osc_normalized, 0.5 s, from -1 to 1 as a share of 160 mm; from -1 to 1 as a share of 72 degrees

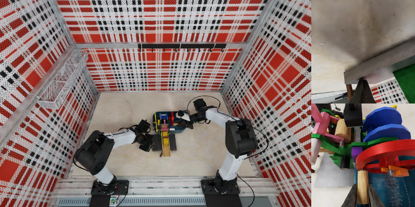R 342 -98 117, -1 81 -58, 100 1 0, 15. L 225 63 35, -1 -52 -85, 88 -41 25, 0. Camera -125 52 895, 64 0 -77, -1 -100 0

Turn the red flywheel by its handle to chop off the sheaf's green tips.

[0.099, 0.009, -0.100, -0.001, 0.003, -0.001, 1.00, 0.000, 0.000, 0.000, 0.000, 0.000, 0.000, 1.00]
